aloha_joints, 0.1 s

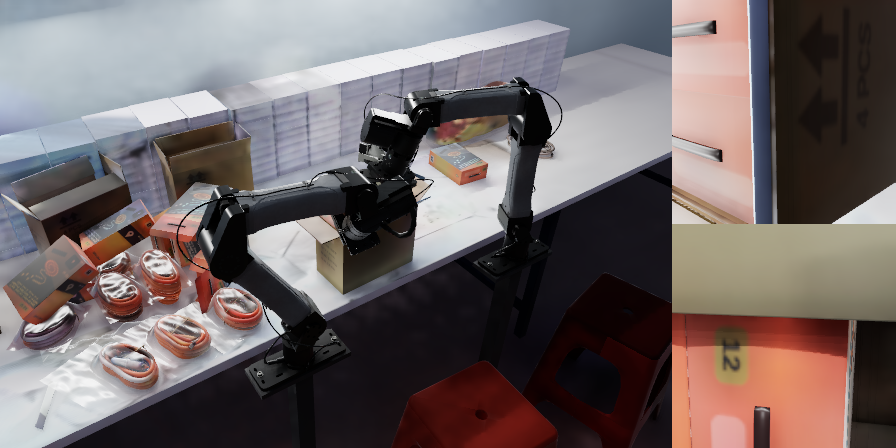R joints 64 94 90 -68 6 61, 177 -4 194, 24 24 -94, 6 -97 -23, 85. L joints -97 57 55 -73 -45 4, 96 132 198, 68 -26 -69, -72 -2 -70, 1. Camera -685 662 884, 69 -44 -58, -54 -84 0
[-1.691, 1.002, 0.957, -1.268, -0.780, 0.074, 0.02, 1.109, 1.634, 1.575, -1.187, 0.110, 1.061, 0.93]

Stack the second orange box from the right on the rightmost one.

[-1.690, 1.016, 0.962, -1.256, -0.741, 0.086, 0.00, 1.119, 1.641, 1.507, -1.125, 0.112, 1.085, 0.93]
